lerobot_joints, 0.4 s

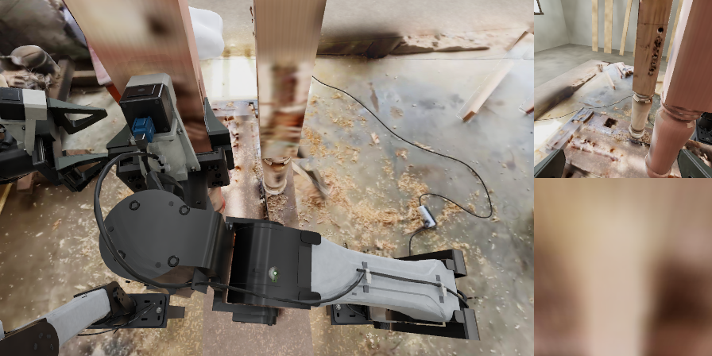R joints 84 100 123 -20 76 -1, 200 58 458, 99 15 1, 15 -99 -3, 71. L joints 18 71 87 -72 81 55, 251 214 335, 38 -91 -14, -92 -39 1, 92. Camera -14 -44 728, 43 -1 -90, -1 -100 0
{"right_j1.pos": 84.5, "right_j2.pos": 100.3, "right_j3.pos": 122.7, "right_j4.pos": -20.1, "right_j5.pos": 75.5, "right_j6.pos": -0.6, "right_grip.pos": 76, "left_j1.pos": 17.7, "left_j2.pos": 71.1, "left_j3.pos": 87.2, "left_j4.pos": -71.6, "left_j5.pos": 80.7, "left_j6.pos": 54.5, "left_grip.pos": 99}

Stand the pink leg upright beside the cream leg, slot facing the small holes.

{"right_j1.pos": 84.2, "right_j2.pos": 100.7, "right_j3.pos": 122.0, "right_j4.pos": -20.2, "right_j5.pos": 73.6, "right_j6.pos": -0.6, "right_grip.pos": 60, "left_j1.pos": 18.0, "left_j2.pos": 71.8, "left_j3.pos": 87.2, "left_j4.pos": -70.7, "left_j5.pos": 82.3, "left_j6.pos": 54.1, "left_grip.pos": 100}
